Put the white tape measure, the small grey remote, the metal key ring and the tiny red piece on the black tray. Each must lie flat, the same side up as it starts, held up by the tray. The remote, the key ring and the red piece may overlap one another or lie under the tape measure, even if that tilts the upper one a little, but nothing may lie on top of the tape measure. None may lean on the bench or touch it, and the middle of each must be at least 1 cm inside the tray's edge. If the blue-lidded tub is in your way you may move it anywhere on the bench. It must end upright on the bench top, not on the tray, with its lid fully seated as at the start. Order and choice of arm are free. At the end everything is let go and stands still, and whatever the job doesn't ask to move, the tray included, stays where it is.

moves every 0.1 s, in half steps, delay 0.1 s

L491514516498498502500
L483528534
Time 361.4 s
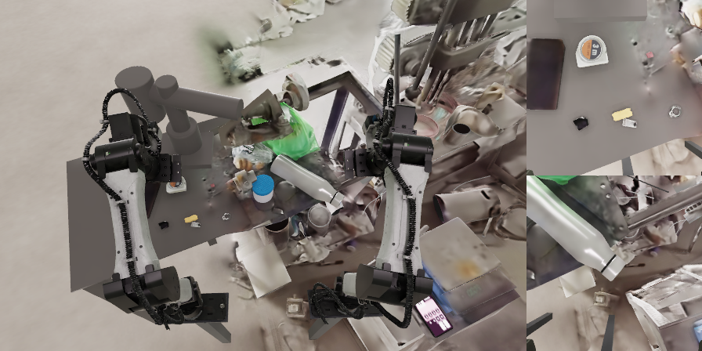C555 R562662365496588548600502505094 L428663364498587549600500505094

L471566557486492503500
L463600575476490501500
L459626586463486500500
L457636587454482497500
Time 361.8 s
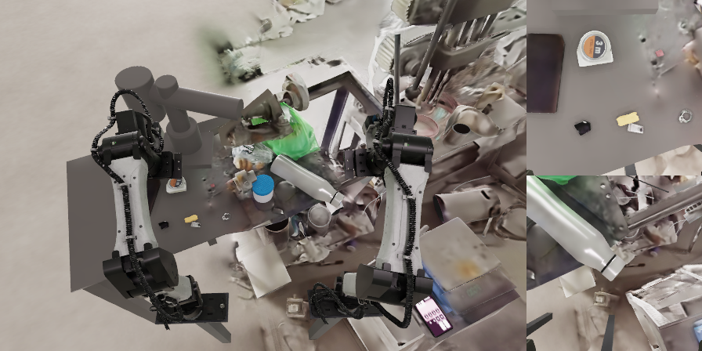C555 R562662365496588548600502505094 L424674372497592540600500507094

L457632587452480496500
L458618591456478495500
L461606586464480495500
L465604575468480495500
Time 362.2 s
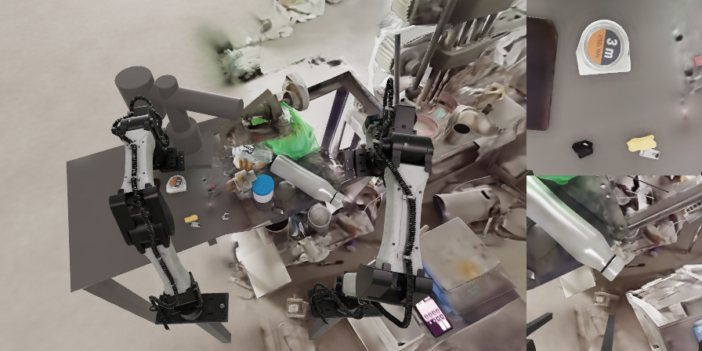C555 R562662365496588548600502505094 L417699389498599515599500514094

L474594552474484495500
L482584539481488496500
L491558508485490497500
L495540495489492498500
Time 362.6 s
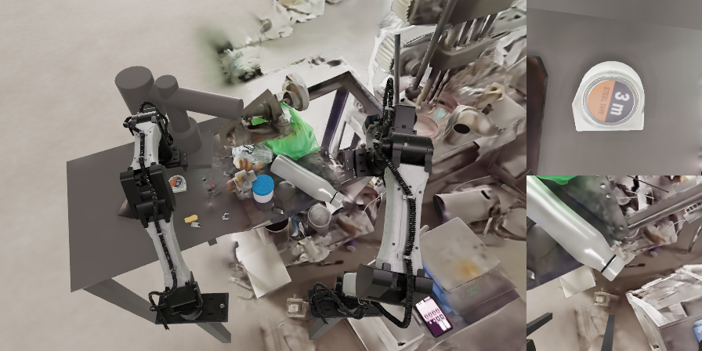C555 R562662365496588548600502505094 L414716400500600504598499519094

L496518491494494499500
L496516489494494501500
L497514486492494500500
L497512486492496500500
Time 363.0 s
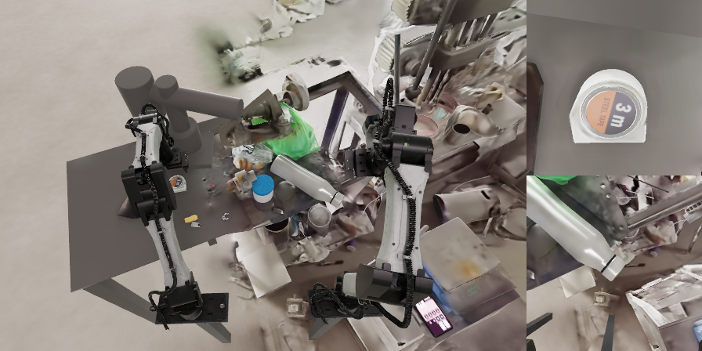C555 R562662365496588548600502505094 L414718400500600503598499521094

L497510486494496499500
L497510486492496500500
L497510486494496499500
L497508488494496499500
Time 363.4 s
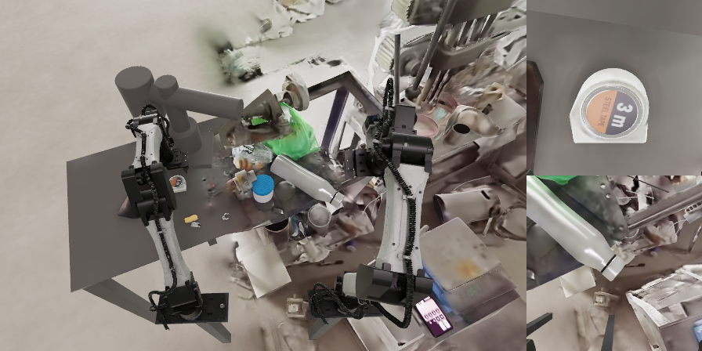C555 R562662365496588548600502505094 L414718400500600503598500521094

L499508488494498499500
L500506490
L502506491
L502506491
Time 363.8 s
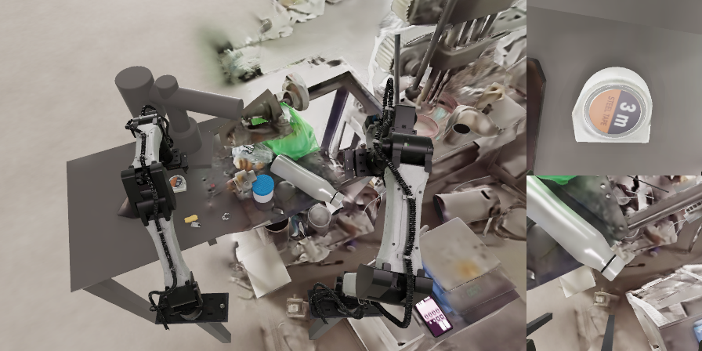C555 R562662365496588548600502505094 L413719400499600502597500523094

L503504493
L501502496
hold
hold
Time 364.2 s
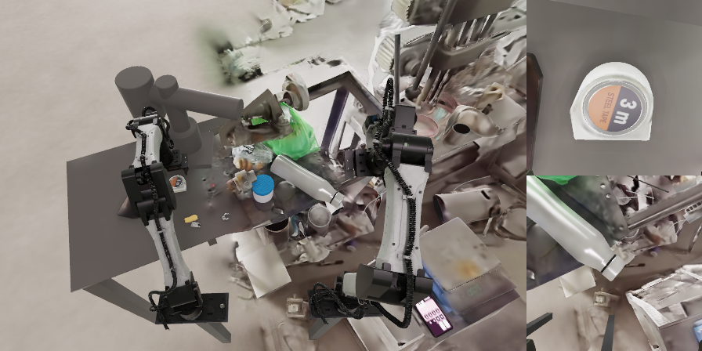C555 R562662365496588548600502505094 L413720399500600500597500523094

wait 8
L494514511506500501500
L490530522511500502500
L490560521511498502500
L493584516509500502500
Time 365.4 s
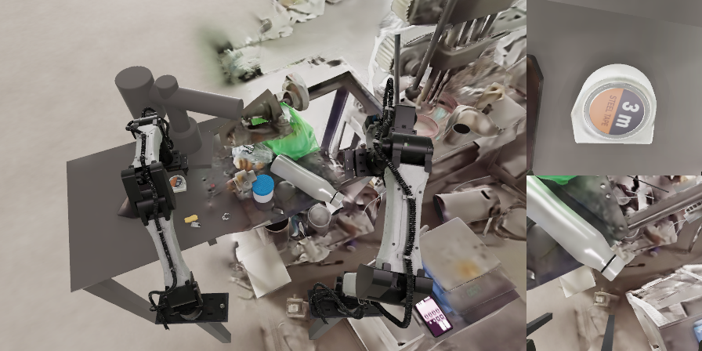C555 R562662365496588548600502505094 L413721399500600500597500523094

L498584509506500501500
L498570509506500501500
L498550509506500501500
L499536506504500501500
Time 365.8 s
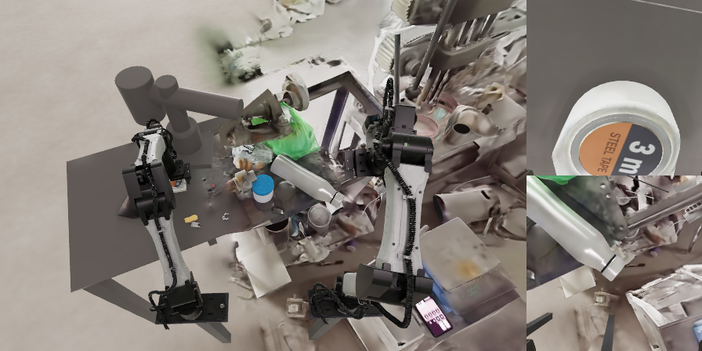C555 R562662365496588548600502505094 L413733397500600498597500523094

L499524506
L501518506
L501514504
L501514504
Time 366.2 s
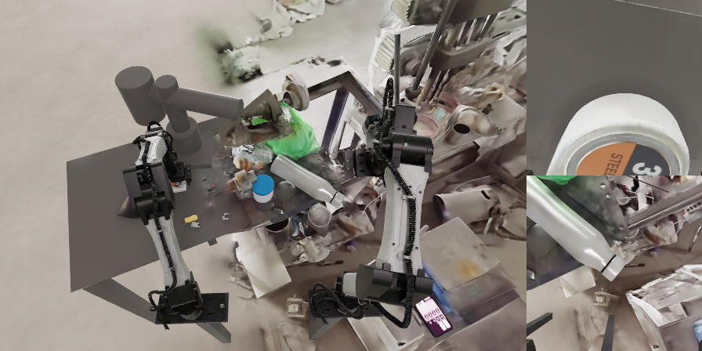C555 R562662365496588548600502505094 L413735397500600499597500523094

L501512504
L501512504
L500510502
L500506502
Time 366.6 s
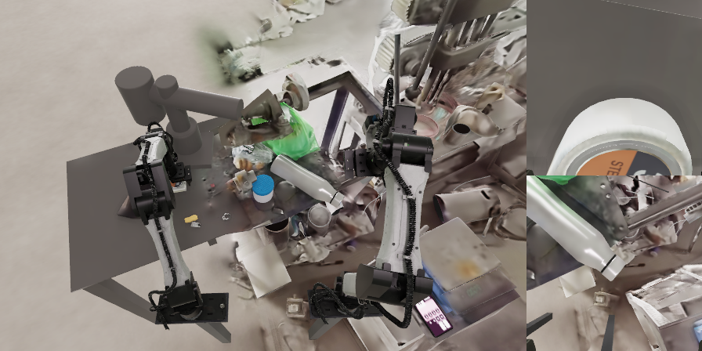C555 R562662365496588548600502505094 L413736398500600500597500523094

hold
hold
hold
hold
